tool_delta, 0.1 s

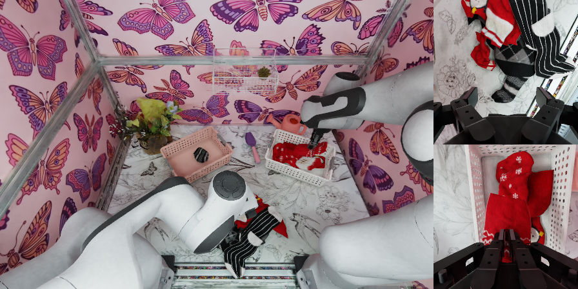R 396 705 585, 0 100 0, 46 0 89, 6. L 13 717 266, -4 99 14, 36 14 -92, 80. Camera 890, 0 77 64, 100 0 0

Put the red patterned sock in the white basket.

R492520515500500500494 L517533508501502493499
